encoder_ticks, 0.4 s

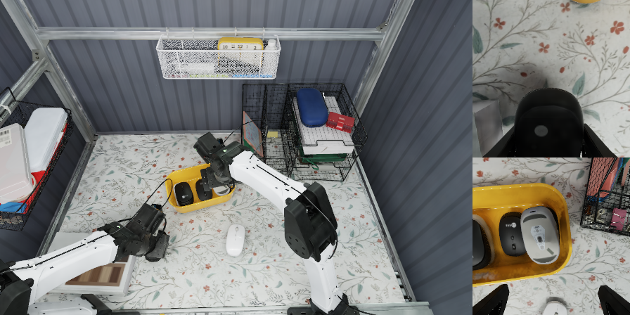R joints 40 117 105 -58 17 27, 392 -34 151, 42 -1 -91, 17 -98 8, 88. L joints -33 73 34 -32 -10 -22, 220 188 45, 35 -5 -94, -16 -99 -1, 59. Camera -118 -50 886, 63 -2 -77, -2 -100 1
2508,3380,3245,1386,2241,2353,88,1667,2880,2432,1684,1935,1802,59

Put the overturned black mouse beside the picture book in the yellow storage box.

2597,3159,2891,1435,2265,2632,89,1651,3052,2824,1443,1892,1681,18
